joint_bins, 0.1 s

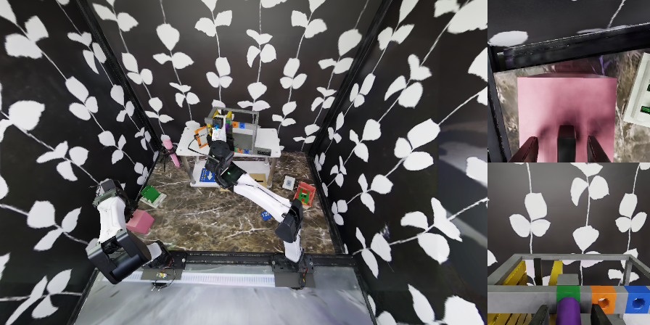R joints 57 109 114 16 65 -19, 394 15 499, 98 -16 14, -16 -99 -1, 35. L joints 39 70 56 -60 -14 -39, 162 493 135, 5 34 -94, 99 -15 0, 39. Camera -125 -57 908, 64 0 -77, 2 -100 2

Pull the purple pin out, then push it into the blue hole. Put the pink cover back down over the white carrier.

128 128 127 130 129 127 100 128 128 128 128 128 128 110
